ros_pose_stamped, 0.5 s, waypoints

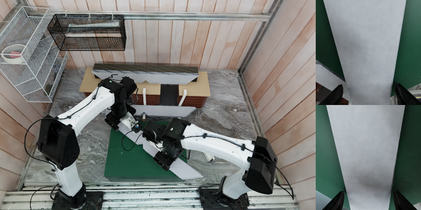R 131 -69 137, 1 2 -100, 76 -65 0, 73. L 298 129 137, 0 0 -100, -74 67 0, 74. Camera -123 -11 898, 56 -2 -83, -2 -100 1
right_pose: {position: {x: 0.1308, y: -0.0693, z: 0.1374}, orientation: {x: -0.909, y: -0.416, z: -0.008, w: 0.005}}
right_gripper: {position: 0.0735}
left_pose: {position: {x: 0.2981, y: 0.1293, z: 0.1374}, orientation: {x: 0.408, y: -0.913, z: -0.002, w: 0.001}}
left_gripper: {position: 0.0736}

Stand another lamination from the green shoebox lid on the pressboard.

right_pose: {position: {x: 0.1304, y: -0.0691, z: 0.1373}, orientation: {x: -0.909, y: -0.416, z: -0.009, w: 0.005}}
right_gripper: {position: 0.0503}
left_pose: {position: {x: 0.2981, y: 0.1293, z: 0.1374}, orientation: {x: 0.407, y: -0.913, z: -0.002, w: 0.001}}
left_gripper: {position: 0.0500}
